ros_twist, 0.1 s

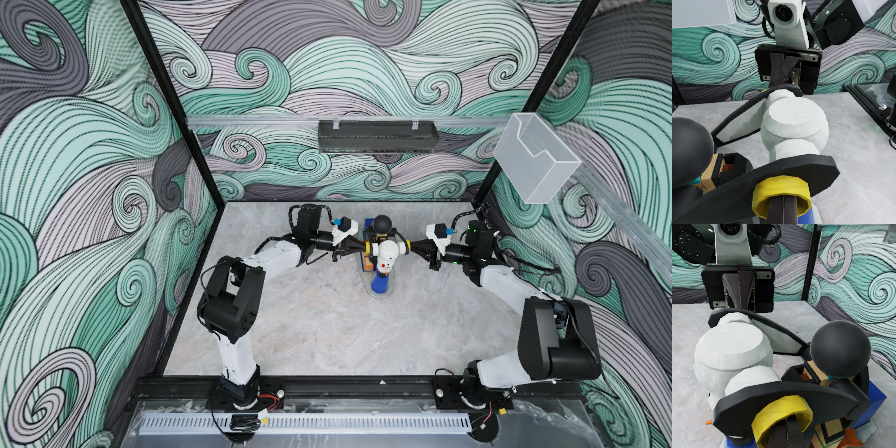R 345 -158 215, 33 93 -15, 94 -32 10, 0. L 339 -19 214, -5 -99 -16, -100 6 -4, 0. Camera -138 68 869, 66 -1 -75, 0 -100 0

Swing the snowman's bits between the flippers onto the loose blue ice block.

right_twist: {linear: {x: 0.046, y: 0.000, z: 0.034}, angular: {x: 0.00, y: -0.07, z: 0.01}}
right_gripper: {position: 0.000}
left_twist: {linear: {x: 0.043, y: -0.001, z: 0.045}, angular: {x: -0.04, y: -0.09, z: 0.06}}
left_gripper: {position: 0.000}
